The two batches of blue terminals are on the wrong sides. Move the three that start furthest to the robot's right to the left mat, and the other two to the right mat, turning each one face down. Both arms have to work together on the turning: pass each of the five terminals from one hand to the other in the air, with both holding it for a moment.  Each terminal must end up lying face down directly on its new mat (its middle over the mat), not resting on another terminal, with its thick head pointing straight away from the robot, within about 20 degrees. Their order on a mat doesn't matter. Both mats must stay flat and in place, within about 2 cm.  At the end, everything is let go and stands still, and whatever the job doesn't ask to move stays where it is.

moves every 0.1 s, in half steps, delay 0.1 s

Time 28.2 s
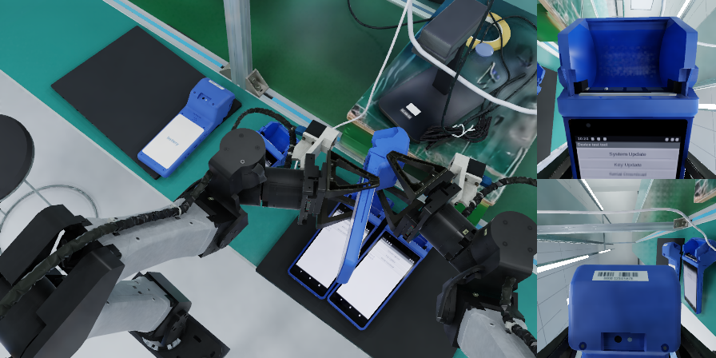C562 R545642335439500579499600499079 L540643323600501490501400502081

R516522488495498494490 L480508490495510504511
R548538488493502487490 L465514489492512506500
R586552479487516472490 L430508509495502504500
R619564473482532459490 L400502536500488500500
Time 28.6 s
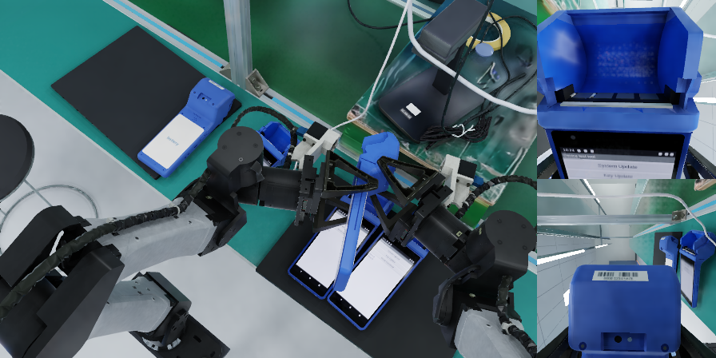C562 R542643334435503576503600499079 L537643322599501485502400503093

R641564467479546444490 L385494573503470498500
R500500500500500500490 L500500500500500500500
R500500500500500500490 L500500500500500500500
R486482505509492506490 L554530438487528507500
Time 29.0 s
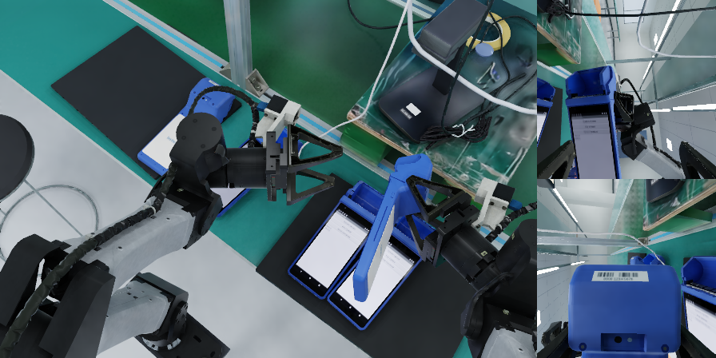C562 R553651331447519583518598489079 L531637327600497492496400493094

R526486498506502501490 L504540502481502511500
R540482503507508500490 L493528515484494509500
R532476506508506501490 L494532509483496510500
R529474506510504500490 L496534508481496511500
